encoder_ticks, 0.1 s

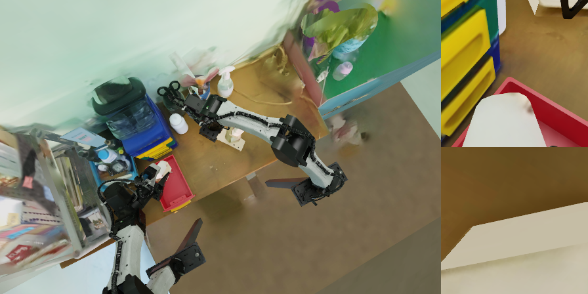R joints 33 136 112 -67 -3 3, 377 -56 15, -4 4 -100, 50 -86 -5, 60. L joints 0 89 33 5 47 40, 323 188 63, 43 -73 -53, -85 -52 3, 41. Camera 189 23 928, 13 -7 -99, -48 -88 0
2423,3590,3327,1280,2012,2078,60,2045,3065,2428,2105,2582,2500,41

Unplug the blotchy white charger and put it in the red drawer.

2421,3588,3317,1283,2009,2066,19,2039,3065,2407,2139,2565,2497,0
